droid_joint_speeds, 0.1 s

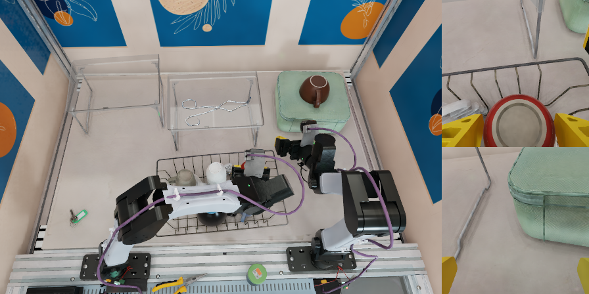R joints 0 88 23 40 -15 4, 381 -265 83, 88 25 -42, 19 -97 -17, 93. L joints -73 116 88 -36 -51 -57, 248 -101 126, 82 -4 -58, -7 -100 -4, 55. Camera -144 2 964, 49 -2 -87, -4 -100 0

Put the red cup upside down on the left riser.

[0.00, 0.00, 0.00, 0.00, 0.00, 0.00, 0.00, 0.48, -0.16, 0.56, -0.37, 0.51, 0.65, 0.85]
